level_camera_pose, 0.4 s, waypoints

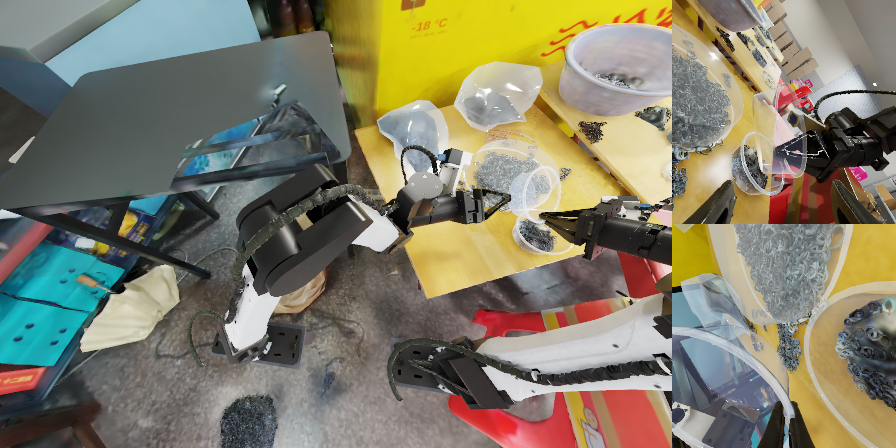R 401 458 220, -45 60 67, 24 80 -55, 6. L 277 415 250, 98 3 18, 13 -81 -57, 65. Camera 548, -10 89 45, 99 11 0
R600614305455560567524580445006 L569604313598503518513419443065

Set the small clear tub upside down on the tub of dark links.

R600610307456555571524583450004 L569604313598503518513419443066
